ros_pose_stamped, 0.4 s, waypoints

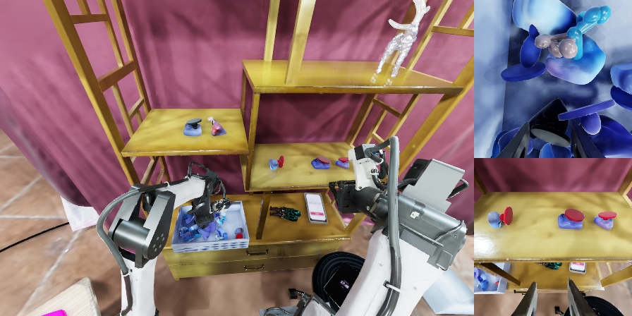R 216 -298 380, 88 0 -47, 1 -100 1, 29. L 352 85 37, 8 6 -99, -93 -35 -9, 40. Camera -86 1 724, 77 -8 -63, -8 -100 3
right_pose: {position: {x: 0.2161, y: -0.2982, z: 0.3800}, orientation: {x: 0.858, y: 0.005, z: 0.514, w: 0.003}}
right_gripper: {position: 0.0287}
left_pose: {position: {x: 0.3524, y: 0.0850, z: 0.0369}, orientation: {x: -0.822, y: 0.567, z: -0.014, w: 0.048}}
left_gripper: {position: 0.0400}

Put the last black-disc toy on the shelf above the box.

right_pose: {position: {x: 0.2161, y: -0.2982, z: 0.3800}, orientation: {x: 0.858, y: 0.006, z: 0.514, w: 0.002}}
right_gripper: {position: 0.0293}
left_pose: {position: {x: 0.3590, y: 0.0774, z: 0.0596}, orientation: {x: -0.824, y: 0.564, z: -0.018, w: 0.053}}
left_gripper: {position: 0.0366}
